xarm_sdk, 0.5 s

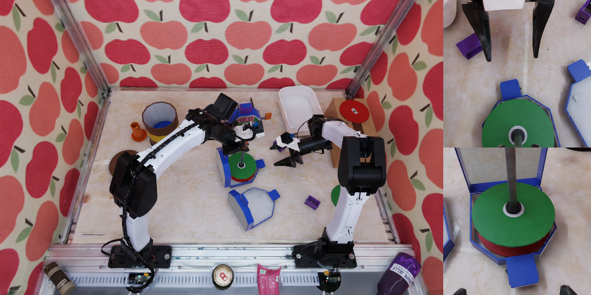R 341 -164 95, -8 86 -50, 100 9 1, 65. L 324 -43 192, 7 -65 -76, -100 -7 -4, 20. Camera -141 50 963, 51 -1 -86, 0 -100 1
right.set_servo_cartesian([341.4, -163.8, 94.7, 178.7, -59.9, 96.5])
right.set_gripper_position(588)
left.set_servo_cartesian([323.6, -43.1, 192.0, -176.9, -40.8, -88.3])
left.set_gripper_position(176)

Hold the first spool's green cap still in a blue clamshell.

right.set_servo_cartesian([341.4, -163.8, 94.8, 178.7, -60.0, 96.5])
right.set_gripper_position(592)
left.set_servo_cartesian([321.6, -45.4, 184.3, -179.4, -40.3, -87.8])
left.set_gripper_position(0)
